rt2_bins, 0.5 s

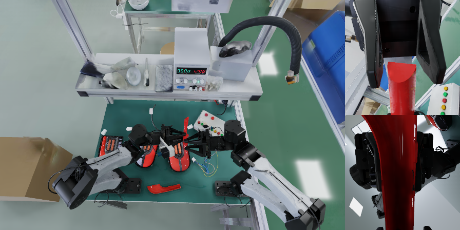R 122 -26 276, 1 98 -19, -50 -16 -85, 36. L 167 -13 251, 9 -100 5, -50 -9 -86, 19. Camera -147 31 971, 50 1 -86, 2 -100 1

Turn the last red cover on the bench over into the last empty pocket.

0 117 120 114 107 101 156 119 150 155 129 142 167 162 219
